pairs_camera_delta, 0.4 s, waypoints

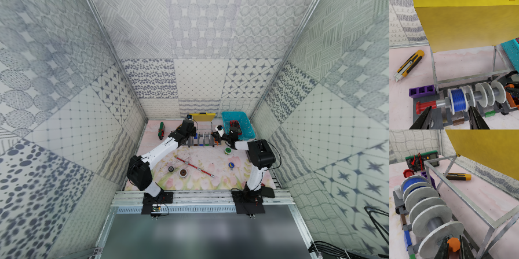R 157 40 950, -82 -22 52, 52 -66 54, 12. L -24 -9 828, 20 -28 94, 98 10 -18, 42. Camera 887, 0 -63 -77

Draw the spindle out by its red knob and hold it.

R: position x=+0 y=-5 z=-8 grip=-9 | L: position x=-27 y=+29 z=+22 rotation rx=-13.9 ry=+12.3 rz=-36.4 grip=+1
